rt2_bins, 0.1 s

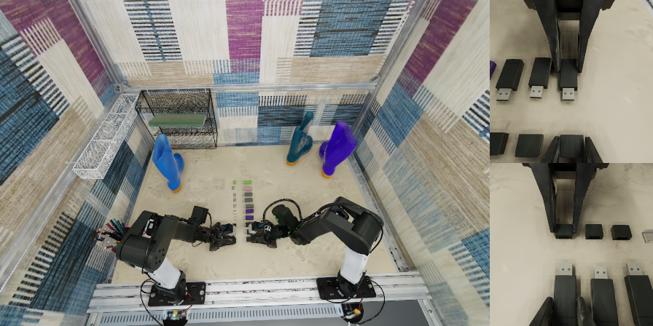R 191 18 13, -1 83 -56, 100 0 -1, 21. L 188 109 13, -1 -83 -55, -100 0 2, 20. Camera -120 53 896, 64 -1 -77, -3 -100 -1

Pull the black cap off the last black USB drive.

0 128 129 129 129 128 128 175 128 128 129 129 127 128 176
